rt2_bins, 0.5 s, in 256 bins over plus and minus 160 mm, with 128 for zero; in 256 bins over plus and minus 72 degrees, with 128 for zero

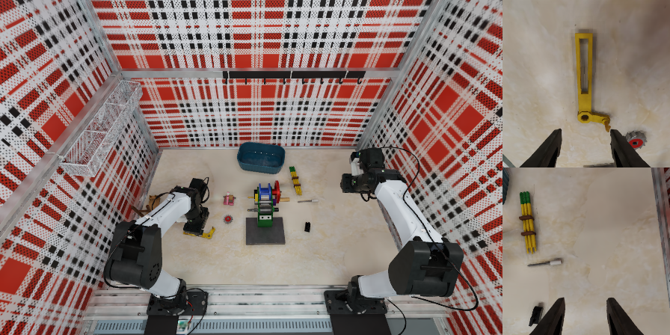R 365 -326 196, 52 -1 -85, -5 -100 -2, 39. L 248 253 67, -1 0 -100, 98 -18 -1, 47. Camera -125 52 895, 64 0 -77, -1 -100 0

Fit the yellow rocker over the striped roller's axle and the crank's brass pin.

0 128 128 128 128 128 128 146 128 128 126 128 128 128 120
